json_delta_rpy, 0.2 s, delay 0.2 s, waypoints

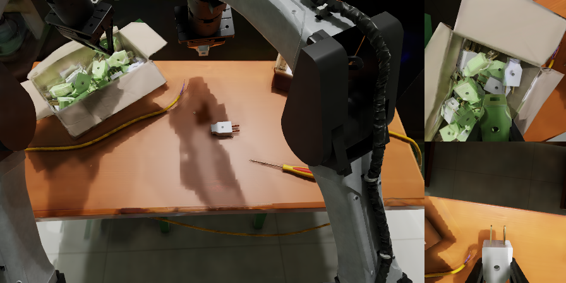R 491 -3 115, 36 4 -93, 12 -99 0, 27. L 457 187 141, 10 -15 -98, -46 -88 9, 26. Camera 28 3 564, 46 -3 -89, -4 -100 1

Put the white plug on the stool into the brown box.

{"right": {"position": {"x": 0.7, "y": -0.6, "z": -6.4}, "rotation": {"roll": 0.0, "pitch": 0.5, "yaw": -0.2}, "grip": 0.00}, "left": {"position": {"x": 0.1, "y": 0.0, "z": -0.9}, "rotation": {"roll": 0.0, "pitch": -0.1, "yaw": 0.0}, "grip": 0.00}}
